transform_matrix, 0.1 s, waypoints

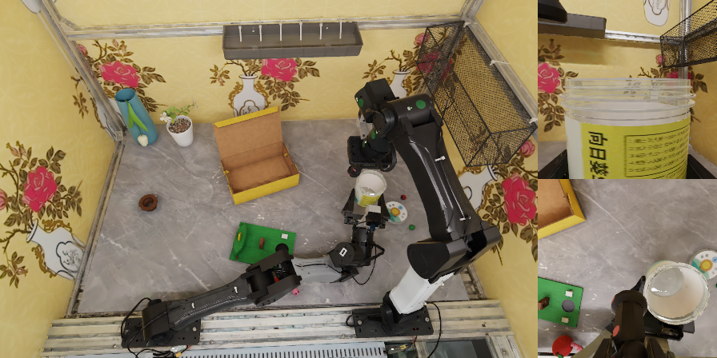R 317 -218 301, 26 5 -96, -3 -100 -6, 23. L 315 -271 151, 90 -19 40, -20 -98 -2, 72. Camera -122 11 919, 55 0 -84, -3 -100 -2
right matrix: 0.964 -0.029 0.264 0.317 -0.044 -0.998 0.053 -0.218 0.262 -0.062 -0.963 0.301; gripper: 0.023
left matrix: -0.394 -0.199 0.897 0.315 0.058 -0.980 -0.192 -0.271 0.917 -0.024 0.398 0.151; gripper: 0.072

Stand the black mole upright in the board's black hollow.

right matrix: 0.967 -0.018 0.253 0.327 -0.047 -0.993 0.111 -0.157 0.249 -0.119 -0.961 0.295; gripper: 0.018
left matrix: -0.396 -0.196 0.897 0.315 0.061 -0.980 -0.188 -0.271 0.916 -0.020 0.400 0.152; gripper: 0.062
